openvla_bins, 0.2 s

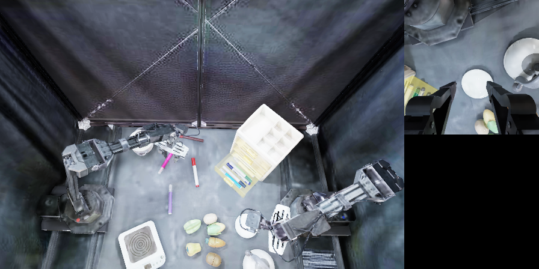R 266 342 888, 8 34 94, -28 91 -30, 42. L -144 110 1122, -7 55 83, -89 -41 19, 42. Camera 1134, 3 -44 -90

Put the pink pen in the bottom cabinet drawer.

128 128 128 128 128 128 172 119 129 138 127 126 128 172
